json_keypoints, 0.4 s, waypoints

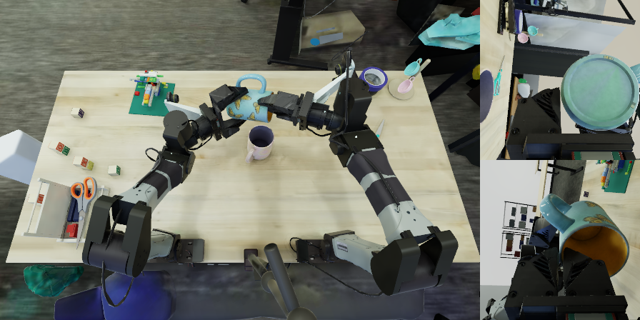R 351 -21 316, 39 91 -16, 18 -25 -95, 5. L 384 27 266, 58 -81 2, 9 8 99, 88. Camera -14 35 863, 36 0 -93, 0 -100 0
{"right": {"points": [304.0, -129.5, 335.1, 348.5, -17.7, 327.5, 352.9, -23.8, 303.7]}, "left": {"points": [314.0, 125.1, 263.9, 388.3, 31.8, 319.3, 378.9, 23.0, 212.4]}}

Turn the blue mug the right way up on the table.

{"right": {"points": [307.1, -128.6, 342.4, 352.7, -17.5, 334.2, 356.5, -22.2, 315.1]}, "left": {"points": [313.6, 125.6, 266.2, 385.9, 32.0, 315.3, 381.2, 24.5, 226.1]}}
